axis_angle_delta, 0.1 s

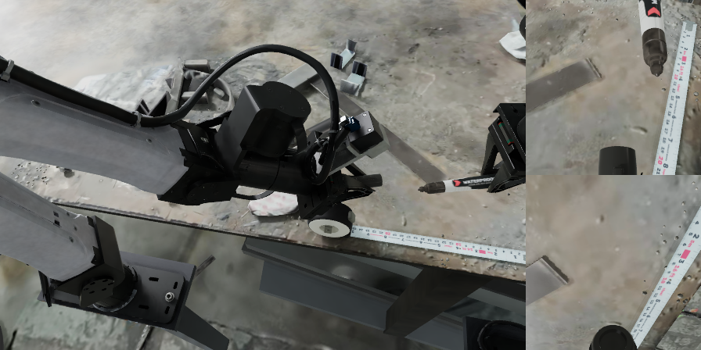R 211 -194 107, -5 16 -99, -96 -28 1, 17. L 186 -30 92, 25 -81 -53, -95 -31 1, 18. Camera -81 1 548, 49 20 -85, 21 -97 -11

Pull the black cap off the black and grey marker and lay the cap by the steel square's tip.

right position: 0.0 0.0 0.0; gripper: 0.0
left position: 4.0 -1.6 0.4; rotation: -0.30 -0.16 -0.94 2.0; gripper: 0.0
